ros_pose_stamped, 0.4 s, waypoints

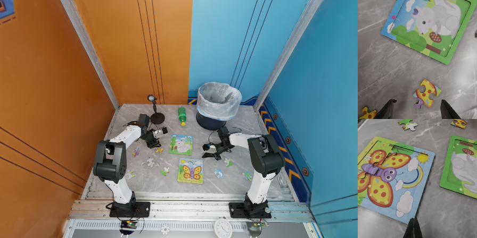R 279 -99 45, -16 76 -63, 98 22 1, 0. L 361 187 81, 19 -44 -88, -94 -33 -4, 53. Camera -122 48 897, 64 1 -77, 1 -100 -1
right_pose: {position: {x: 0.2787, y: -0.0988, z: 0.0449}, orientation: {x: -0.564, y: -0.706, z: -0.271, w: 0.332}}
right_gripper: {position: 0.0000}
left_pose: {position: {x: 0.3612, y: 0.1874, z: 0.0814}, orientation: {x: 0.788, y: -0.564, z: 0.212, w: 0.129}}
left_gripper: {position: 0.0526}

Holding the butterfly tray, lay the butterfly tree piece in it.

right_pose: {position: {x: 0.2715, y: -0.0952, z: 0.0556}, orientation: {x: -0.550, y: -0.703, z: -0.275, w: 0.358}}
left_pose: {position: {x: 0.4183, y: 0.2934, z: 0.0471}, orientation: {x: 0.903, y: -0.371, z: 0.199, w: 0.081}}
left_gripper: {position: 0.0531}
